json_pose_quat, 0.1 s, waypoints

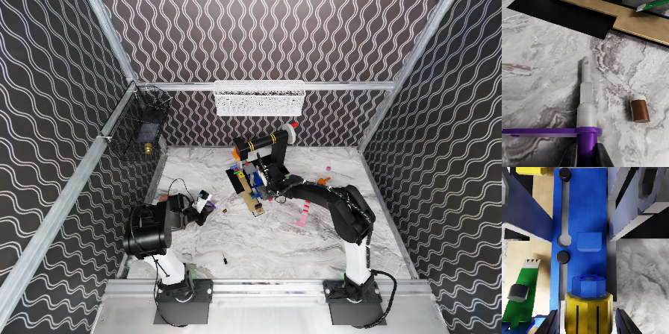R 403 -3 65, 45 27 -85, 44 -90 -5, 45. L 332 256 21, 57 -58 -58, -67 -74 7, 15. Camera -125 62 900, 63 0 -78, 0 -100 0
{"right": {"position": [0.403, -0.003, 0.065], "rotation": [0.086, -0.939, -0.209, -0.261], "gripper": 0.045}, "left": {"position": [0.332, 0.256, 0.021], "rotation": [0.193, 0.835, -0.305, 0.414], "gripper": 0.015}}

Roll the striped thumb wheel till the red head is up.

{"right": {"position": [0.411, 0.003, 0.097], "rotation": [0.224, -0.919, -0.175, -0.273], "gripper": 0.046}, "left": {"position": [0.332, 0.256, 0.022], "rotation": [0.192, 0.833, -0.307, 0.419], "gripper": 0.000}}
